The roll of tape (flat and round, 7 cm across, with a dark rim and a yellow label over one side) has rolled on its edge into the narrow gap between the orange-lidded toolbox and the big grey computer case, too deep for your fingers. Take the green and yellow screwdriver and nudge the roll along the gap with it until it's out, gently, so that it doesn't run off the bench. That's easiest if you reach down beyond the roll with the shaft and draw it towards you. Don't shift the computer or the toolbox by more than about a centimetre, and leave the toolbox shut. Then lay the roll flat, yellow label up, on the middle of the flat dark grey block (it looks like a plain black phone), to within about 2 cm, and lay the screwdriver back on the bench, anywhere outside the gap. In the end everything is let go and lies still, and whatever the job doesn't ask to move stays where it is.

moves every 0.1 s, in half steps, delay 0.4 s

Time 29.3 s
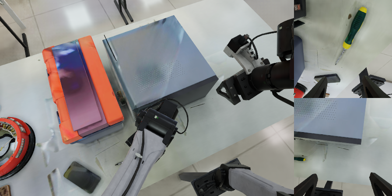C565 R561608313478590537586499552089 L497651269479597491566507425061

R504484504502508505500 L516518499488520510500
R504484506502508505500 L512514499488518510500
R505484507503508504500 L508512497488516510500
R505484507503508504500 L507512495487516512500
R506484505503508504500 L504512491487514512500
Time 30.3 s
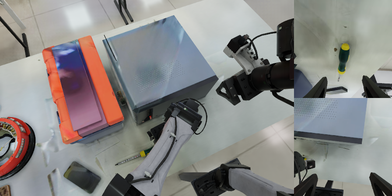C565 R561608312478590537586500552089 L510661274475596488550502413061

R501494503500506504500 L485498481487508513500
R501496503 L483496480489506512500
R501496503 L483496480489506512500
R501496503 L482496478488506514500
R502496501 L482496478488506514500
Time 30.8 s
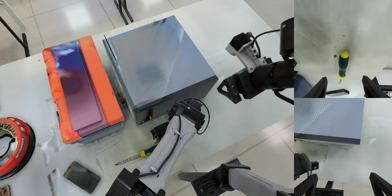C565 R561606313478590539587500549089 L512663275474596488547501412061

R500496500 L482498478488506514500
R500496500 L481496479488506514500
R500496500 L481498479488506514500
R499496502 L481496479488506514500
R499496502 L481498479488506514500
R500496500 L481496479488506514500
R502496501 L481498479488506514500
R502496501 L481498479488506514500
R501496503 L481496479488506514500
R499496502 L481496479488506514500
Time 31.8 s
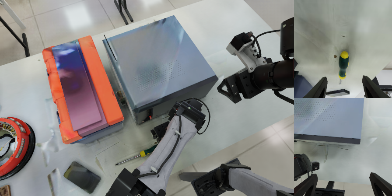C565 R562606313478590538588501548089 L512663275474596488547501412061

R499496502 L481496479488506514500
R499496502 L481498479488506514500
R499496502 L481496479488506514500
R499496502 L481496479489506512500
L481496479489504512500
L483496480490504511500
L483496480490504511500
L483496480489504512500
L483496480489504512500
L481502479490504511500
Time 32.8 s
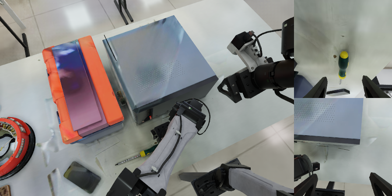C565 R561606313478589539588501548089 L512663275474596488546501411061

L481508479490506511500
L481510479490506511500
L479516478490506511500
L480522477490506511500
L483522480490506511500
L486522484493506510500
L487526487494506508500
L488528485494506508500
L486528484494506508500
L487528487494506508500
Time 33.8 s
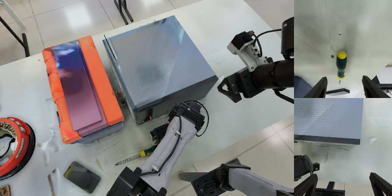C565 R561606313478589539588501548089 L511665274472595486545500411061

L487526487494506508500
L488528487496506509500
L487530487493506510500
L487528487493504510500
L487530487493504510500
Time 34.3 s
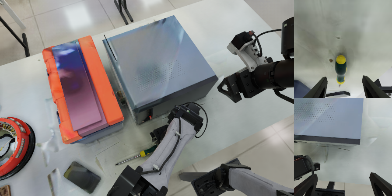C565 R561606313478589539588501548089 L511668273473595486544500410061

L485530486494504508500
L485528486494504508500
L485528486493504510500
L487528487494504508500
L485528486493504510500
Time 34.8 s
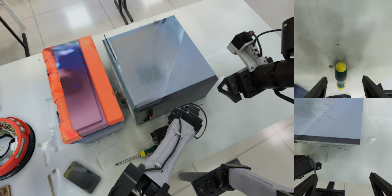C565 R561606313478589539588501548089 L511671274472595487544500410061

L486528484493504510500
L485528486494504508500
L485528486496504509500
L486528484494504508500
L500500500500500500500
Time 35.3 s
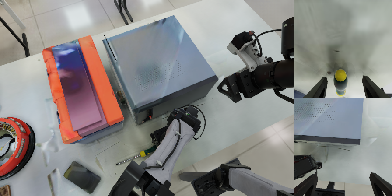C565 R561606313478589539588501548089 L511674274472595486544500410061

hold
L500498500
hold
L500496500
L500496500
L500496500500500500460
L500496500500500500460
L498496499500500500460
L498496499499500502476
L498496499499500502477
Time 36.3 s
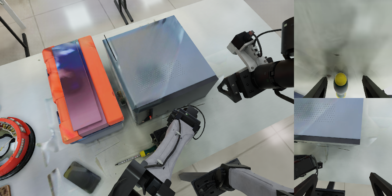C565 R561606313478589539588501548089 L511674274472595486544500410042

L498496499499500502477
L498496499
L498496499
L498496499
L496468498504496496490
L492442498511492492490
L487402500520486483490
L481364502530480475490
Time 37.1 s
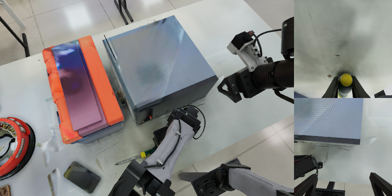C565 R561606313478589539588501548089 L511674274473595487544500410023

L475356501536474469490
L470370503535470466490
L468400502531470466490
L472420506531472466490
L478428512534472463490
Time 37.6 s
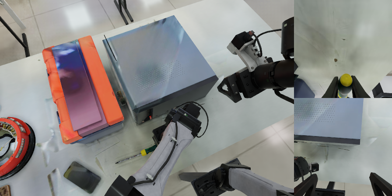C565 R561606313478589539588501548089 L511658276483599500548509413023

L482426518538472461490
L484424523541472458490
L486424529542472456490
L486426531544474457490
L490426533545474455490
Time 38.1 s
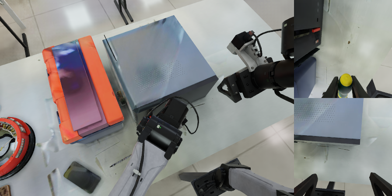C565 R561606313478589539588501548089 L503641276498598518564515424023

L491424536547474456490
L490418538548474455490
L489414539550474454490
L489412539550474454490
L489410539553476453490
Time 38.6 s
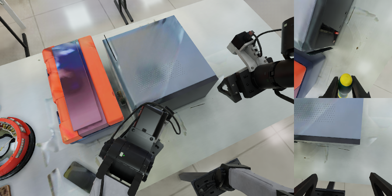C565 R561606313478589539588501548089 L497630279511591539578517440023

L490404542553476453490
L487402543555476454490
L489396544557476453490
L488392541559476454490
L485388539559476454490
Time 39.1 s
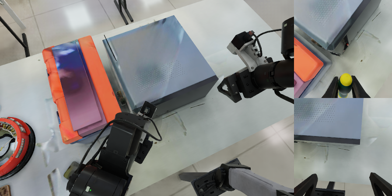C565 R561606313478589539588501548089 L492620282519577561590512457023

L486390538557480457490
L485396535553482462490
L493414528544488471490
L497428519536494478490
L500438513530496484490
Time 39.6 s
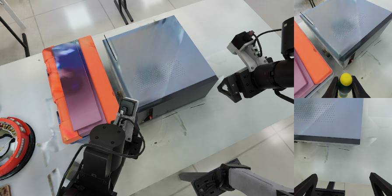C565 R561606313478589539588501548089 L488610287521557579596502474023

L500444509527498487490
L501446507527498487490
L499448506524498488490
L499448506524498488490
L499448506526500488490
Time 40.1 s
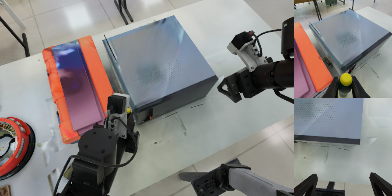C565 R561606313478589539588501548089 L487606289521549584597496478023

L499448506525500490490
L499448506525500490490
L499448506525500490490
L499448506525500490490
L499448506525500490490
L499448506525500490490
L499448506525500490490
L501450507523500489490
L504458509520500492490
L506470510514500494490
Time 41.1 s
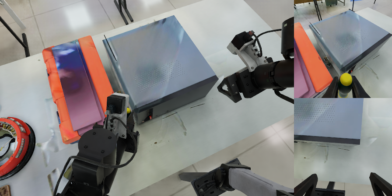C565 R561606313478589539588501548089 L487605289521548585598496478023

L506480510509500496490
L504482509509502496490
L505484507509502496490
L505484507509502496490
L505482507509502496490
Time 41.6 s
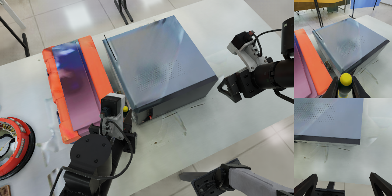C565 R561606313478589539588501548089 L486601289521542588598495479023

L505482507509502496490
L507480508509502496490
L505480507509502496490
L496486534501496494490
L487492561493490492490
L481496587487484491490
L481498596483482489490
L479504590480482490490
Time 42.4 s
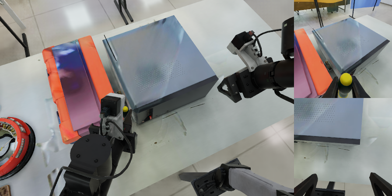C565 R561606313478589539588501548089 L486602289521542588598494480023

L484504568484486492490
L478504565489488495490
L474506570493490496490
L468504585495490497490
L477504571495494497490
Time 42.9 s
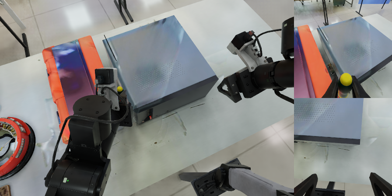C565 R561606313478589539588501548089 L481603306513551585599488492023

L480504571496496498490
L481500573498496499490
L474498588500494500490
L480504571
L478510570498496499490
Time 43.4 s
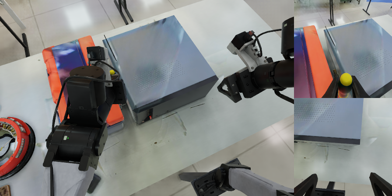C565 R561606313478589539588501548089 L475605319507554584599488500023

L476508575497496501490
L472504591500494500490
L477510573
L478532565497496501490
L478546565
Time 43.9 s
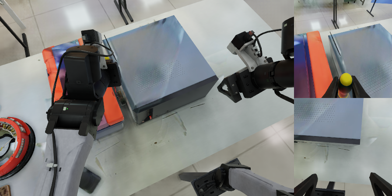C565 R561606313478589539588501548089 L469604332503554584599487504023

L478544570497496501490
L482562563
L486572554
L493552541
L494564539506500501490
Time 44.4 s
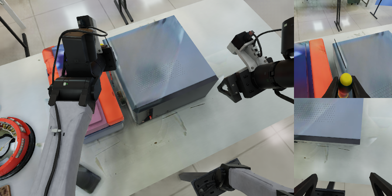C565 R561606313478589539588501548089 L464609345500555584599488509023

L495582540
L508578524
L521566508504504500490
L533538492504506500490
L539508484510506498490
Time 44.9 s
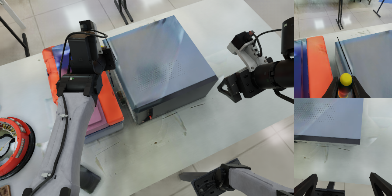C565 R561606313478589539588501548089 L462618349499555583599488510023

L546478476514508498490
L546478463510508498490
L539476459510506498490
L536474460510506498490
L534474459510506498490
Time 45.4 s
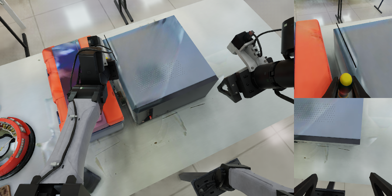C565 R561606313478589539588501548089 L464630346500557582599488509023

L534474459510506498490
L534474459511506496490
L533472461511506496490
L529474474511504496490
L526474480511504496490
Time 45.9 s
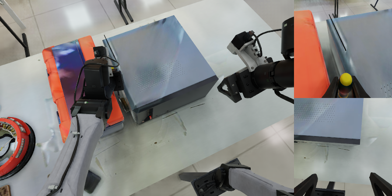C565 R561606313478589539588501548089 L469631336503558581599487505023

L525474486511504496490
L523474485511504496490
L522472487513504497490
L522472491513504497490
L521472493513504497490
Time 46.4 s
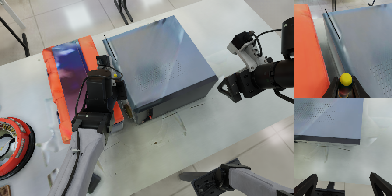C565 R561606313478589539588501548089 L472630329505558581599486503023

L521472493511504496490
L522474491511504496490
L521474493511504496490
L520474496511502496490
L517474502511502496490
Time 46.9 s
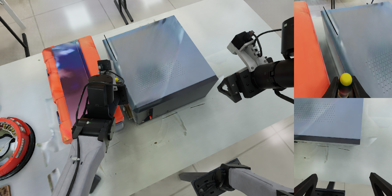C565 R561606313478589539588501548089 L474630325506557582599486502023

L515476505512502499490
L515476505512502499490
L515476505512502499490
L515474505510502498490
L515472505512502499490
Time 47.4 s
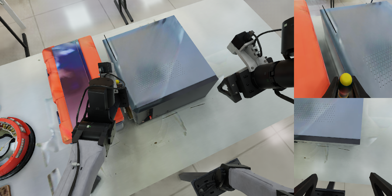C565 R561606313478589539588501548089 L474630323507557582599485502023

L515474505512502499490
L515474505512502499490
L515474505512502499490
L514472507512502499490
L514472507512502499490
L514474507510502498490
L514474507510502498490
L514474507511502496490
L514474507511502496490
L514474507511502496490
